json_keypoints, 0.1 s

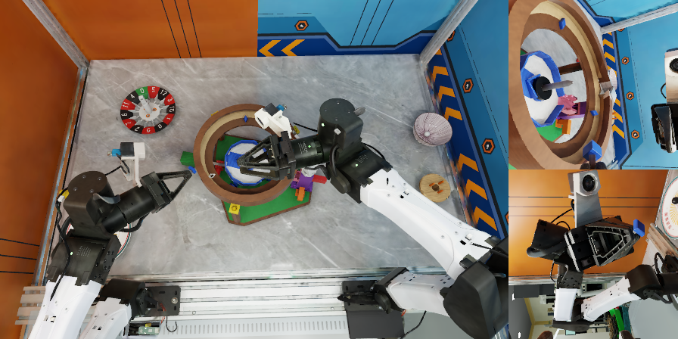R 246 30 303, -19 98 -9, 4 -8 -100, 38. L 249 157 248, 59 -75 -30, -9 -43 90, 3. Camera 33 21 837, 36 -1 -93, -3 -100 0
{"right": {"points": [268.1, -87.2, 313.6, 244.3, 32.6, 331.8, 246.7, 27.8, 274.2]}, "left": {"points": [177.8, 247.2, 284.0, 247.7, 152.5, 258.0, 249.6, 162.3, 237.6]}}

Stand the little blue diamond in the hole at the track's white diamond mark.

{"right": {"points": [269.8, -83.4, 324.0, 246.1, 36.0, 343.9, 251.0, 32.7, 286.9]}, "left": {"points": [171.1, 225.9, 314.8, 225.1, 118.3, 316.4, 233.9, 124.3, 299.4]}}
